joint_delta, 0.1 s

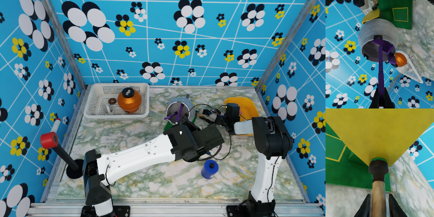R joints 4 122 62 27 -42 -56, 492 -160 42, 57 71 -41, 80 -37 48, 28. L joints -70 98 102 -70 -55 66, 257 6 295, 85 6 -52, -46 57 -68, 8. Camera -126 86 876, 62 -2 -78, -1 -100 2

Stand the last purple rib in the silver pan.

R500500500500500500499 L523530469581505530492
